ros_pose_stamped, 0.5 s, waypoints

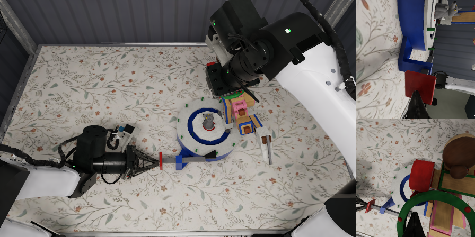R 345 -107 261, 40 14 -91, 34 -94 0, 0. L 219 57 62, 10 -94 -33, 2 -33 94, 0. Camera 3 4 709, 49 -2 -87, -1 -100 2
right_pose: {position: {x: 0.3454, y: -0.1068, z: 0.2612}, orientation: {x: -0.962, y: -0.169, z: -0.213, w: 0.037}}
right_gripper: {position: 0.0000}
left_pose: {position: {x: 0.2192, y: 0.0568, z: 0.0620}, orientation: {x: 0.816, y: 0.038, z: 0.034, w: 0.576}}
left_gripper: {position: 0.0000}

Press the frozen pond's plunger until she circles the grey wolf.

right_pose: {position: {x: 0.3454, y: -0.1068, z: 0.2612}, orientation: {x: -0.962, y: -0.169, z: -0.212, w: 0.037}}
left_pose: {position: {x: 0.2262, y: 0.0483, z: 0.0620}, orientation: {x: 0.814, y: 0.054, z: 0.048, w: 0.576}}
